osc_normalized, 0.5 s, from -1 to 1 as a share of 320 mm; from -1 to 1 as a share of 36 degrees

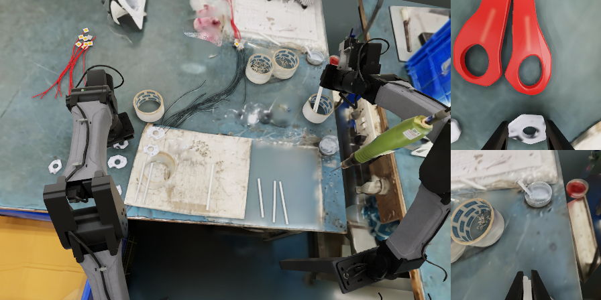R 563 -376 94, 67 -12 -73, -34 -93 -16, 10. L 517 286 14, 10 1 -99, 19 -98 1, 41. Camera 141 162 755, 34 -21 -92, -27 -96 12

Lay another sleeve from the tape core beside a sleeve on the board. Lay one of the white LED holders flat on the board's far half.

[0.009, -0.004, 0.013, -0.011, -0.007, 0.012, 0.46, 0.033, -0.025, 0.266, -0.020, -0.254, -0.021, 0.22]
